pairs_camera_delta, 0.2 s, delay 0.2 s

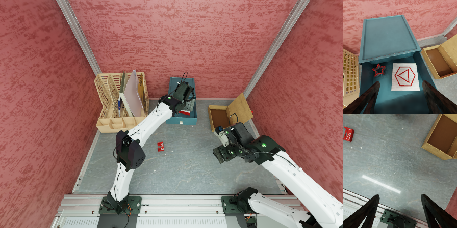R 254 182 643, -13 29 95, 89 -38 24, 83. L 70 -70 766, 23 -15 96, 96 22 -19, 88. Camera 799, 1 -63 -78

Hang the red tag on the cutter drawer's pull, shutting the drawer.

R: position x=-42 y=-6 z=+23 rotation rx=-0.7 ry=-5.1 rz=-9.8 grip=-1 | L: position x=-45 y=+24 z=-39 rotation rx=-0.7 ry=-2.1 rz=-1.7 grip=+1
